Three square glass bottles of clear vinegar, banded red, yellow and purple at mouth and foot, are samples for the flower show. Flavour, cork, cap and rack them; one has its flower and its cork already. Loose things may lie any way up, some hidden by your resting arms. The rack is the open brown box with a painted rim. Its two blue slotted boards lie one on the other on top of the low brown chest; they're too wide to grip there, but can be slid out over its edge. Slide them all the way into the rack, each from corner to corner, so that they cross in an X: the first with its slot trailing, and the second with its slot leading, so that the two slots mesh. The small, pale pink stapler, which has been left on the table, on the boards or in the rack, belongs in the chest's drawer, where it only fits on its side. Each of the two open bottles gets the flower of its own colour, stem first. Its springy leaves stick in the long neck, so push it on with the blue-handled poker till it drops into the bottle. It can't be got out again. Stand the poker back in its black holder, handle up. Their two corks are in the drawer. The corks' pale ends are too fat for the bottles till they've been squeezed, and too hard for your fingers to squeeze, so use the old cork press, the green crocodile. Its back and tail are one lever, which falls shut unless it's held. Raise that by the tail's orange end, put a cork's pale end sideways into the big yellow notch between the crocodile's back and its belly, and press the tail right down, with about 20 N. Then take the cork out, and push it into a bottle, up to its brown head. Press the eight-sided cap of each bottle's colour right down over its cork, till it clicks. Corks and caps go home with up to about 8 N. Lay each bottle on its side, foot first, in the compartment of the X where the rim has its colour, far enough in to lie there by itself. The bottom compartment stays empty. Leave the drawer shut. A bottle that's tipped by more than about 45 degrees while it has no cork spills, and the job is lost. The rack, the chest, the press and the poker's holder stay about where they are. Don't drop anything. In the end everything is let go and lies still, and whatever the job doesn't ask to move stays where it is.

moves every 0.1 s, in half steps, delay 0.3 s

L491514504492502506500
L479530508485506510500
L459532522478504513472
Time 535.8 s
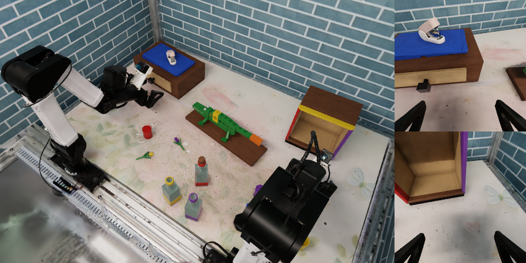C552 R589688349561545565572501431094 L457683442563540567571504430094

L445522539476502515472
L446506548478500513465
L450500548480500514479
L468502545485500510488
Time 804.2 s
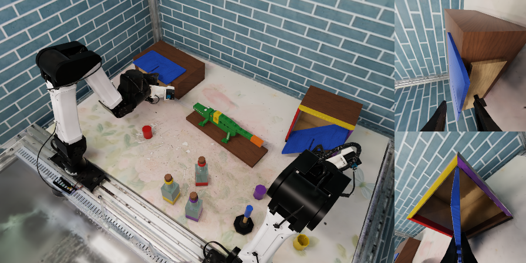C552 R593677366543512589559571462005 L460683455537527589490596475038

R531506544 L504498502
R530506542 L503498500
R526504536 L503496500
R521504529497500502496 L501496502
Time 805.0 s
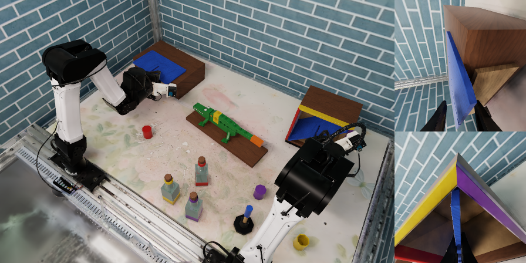C552 R602677381543512589559571462005 L461684459537526589491596475038

R506500508
R506500508
R506500508
R506500508
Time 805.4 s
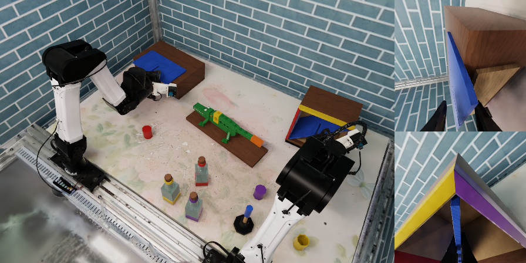C552 R603677382543512589559571462005 L461684459537526589491597476038

R506500508
R506500508
R506500508
R506500508
R506500508
R506500508
R506500508
R506500508498500501522 L501500502501498502462
R506500508498500501522 L500500500500498500462
R505502507498500501517 L502500499500500500484
R498518497493502505500 L493538490487498506495
R495526493492502506500 L490548485484498509500
R495524493493500505500 L490548485484498509500
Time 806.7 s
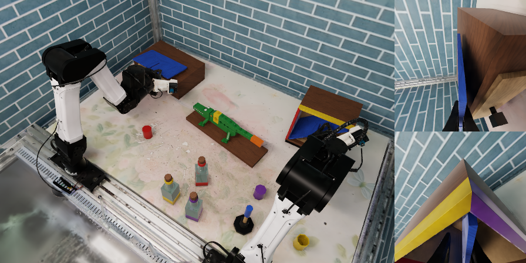C552 R604674383543509590561571464025 L462678460538518591494598483005

R489518481495500503500 L487542485479498512496
R486512466 L483538483474498516496
R478504452 L483516483476498515496
R477482443 L487496485479498512496
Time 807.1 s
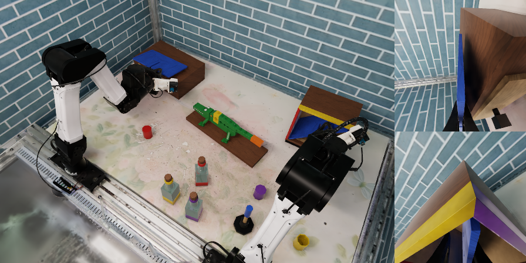C552 R604675383544510589560571463026 L463678461538518591494598483005

R483460448505498494500 L493478490487498506496
R490450455509500491500 L498460497496498501496
R497454475507500490500 L502466503
R496460488507498490500 L502470506
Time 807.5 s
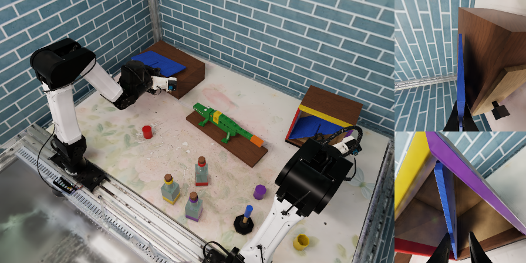C552 R599682377543518589556572458026 L461676459537525589491597477005

R498462494507498490500 L503472508
R499464496507498490500 L503472508505498497496
R501464494509498491500 L505472507505500497496
R499464496509498491500 L505472507505500497496
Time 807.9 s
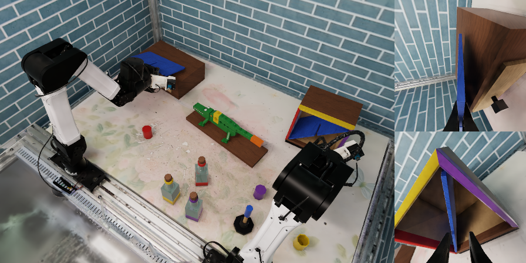C552 R599680373544518588555572458026 L460674458537528589489596474005

R501466494507498493500 L505472507505500497496
R502474496505498494500 L505474507507500495496
R500488497 L505476507507500495496
L503476505508500494496
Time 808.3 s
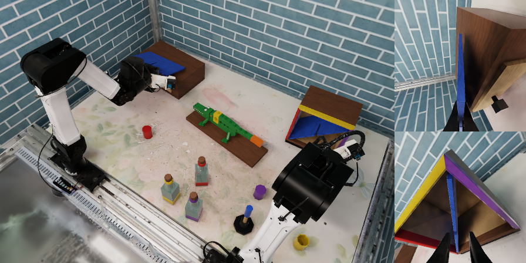C552 R599678373544515588557571459026 L461674458536529588488596473005

R497506500 L503476505508500494496
R500506500 L503478505507500495496
R500506500 L503478505507500495496
R500506500 L503478505507500495496
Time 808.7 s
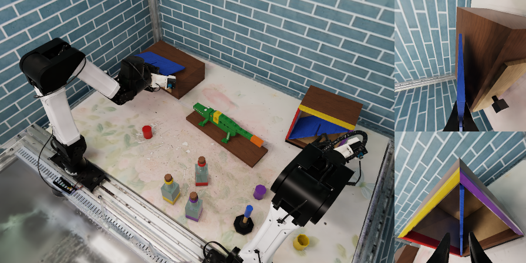C552 R599675373544512589559571462026 L461674458536530588488595473005

R500506500 L505480504507500495496
R500506500 L502482503507500495496
R500506500 L502486503505500497496
R500506500 L502488503
R500506500 L501492502
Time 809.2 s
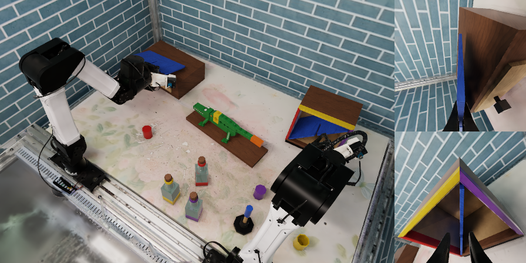C552 R599675373544512589559571462026 L461673459536528589489596474005

R500504500 L501496502
R500504500
R500504500
R500506500
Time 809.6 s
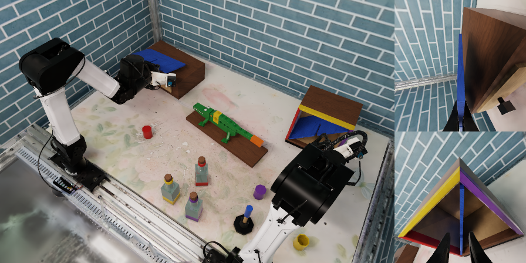C552 R599675373544512589559571462026 L461671459537527589491596475005

R500504500
R480500482497496495500 L504492495498504504496
R460498465497490490500 L507478493496506505496
R440490457489474464500 L524466488498522501496
R433468462488458435500 L540464484499538498496
